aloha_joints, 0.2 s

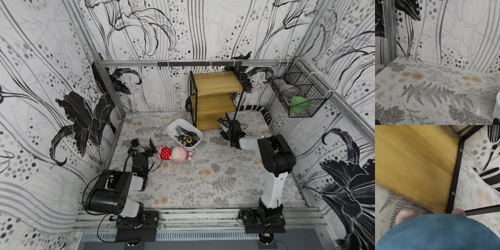R joints 15 114 61 19 17 -35, 513 -223 84, 84 -8 -54, 32 -73 60, 74. L joints -8 85 10 69 -18 -10, 354 316 162, 98 19 -7, 20 -97 13, 89. Camera -128 62 893, 64 -1 -77, -1 -100 -1
[-0.132, 1.486, 0.181, 1.211, -0.318, -0.174, 1.00, 0.256, 1.996, 1.064, 0.329, 0.293, -0.604, 0.84]

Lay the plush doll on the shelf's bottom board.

[-0.132, 1.486, 0.181, 1.211, -0.318, -0.174, 1.00, 0.275, 1.982, 1.048, 0.408, 0.283, -0.660, 0.38]
